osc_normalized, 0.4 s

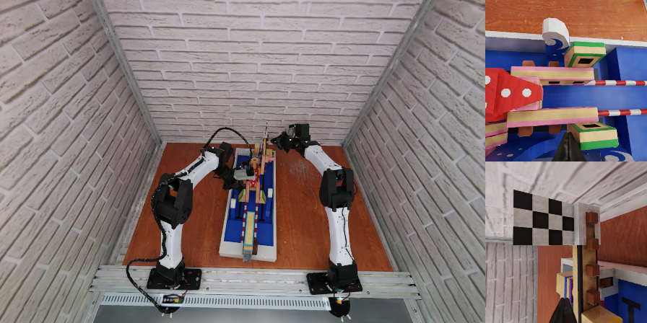R 621 -100 155, 56 70 -45, -3 -52 -85, 0. L 339 53 127, -18 -61 -77, -98 9 15, 0. Camera -118 50 890, 63 1 -78, 2 -100 1

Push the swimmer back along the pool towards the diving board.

[0.000, 0.000, 0.000, 0.000, 0.000, 0.000, 1.00, -0.060, 0.003, -0.003, 0.000, 0.000, 0.000, 1.00]
